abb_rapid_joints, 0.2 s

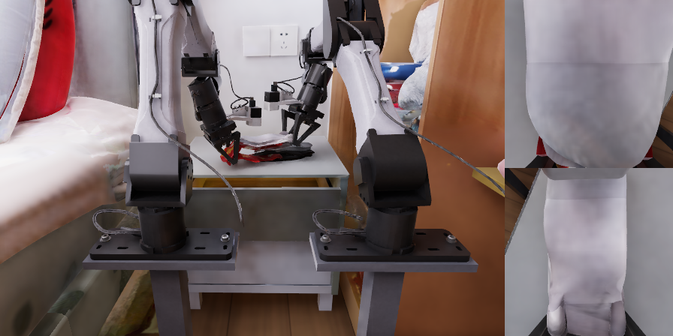R joints 4 140 125 -83 -24 -110, 434 -54 53, -18 40 -90, 92 38 -1, 55. L joints -2 110 72 -43 19 63, 369 102 27, 11 -31 -94, -92 -40 2, 55. Camera -416 13 285, 94 4 -35, 4 -100 -2
T_ROB_R: MoveAbsJ [4.4,140.3,125.1,-83.4,-23.9,-110.1], vmax, fine, tool0;
T_ROB_R: g_MoveTo 55.0;
T_ROB_L: MoveAbsJ [-1.7,109.8,71.6,-43.4,18.5,63.4], vmax, fine, tool0;
T_ROB_L: g_MoveTo 54.7;

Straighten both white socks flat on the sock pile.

T_ROB_R: MoveAbsJ [4.2,140.5,125.5,-83.0,-23.5,-110.3], vmax, fine, tool0;
T_ROB_R: g_MoveTo 25.4;
T_ROB_L: g_MoveTo 13.9;
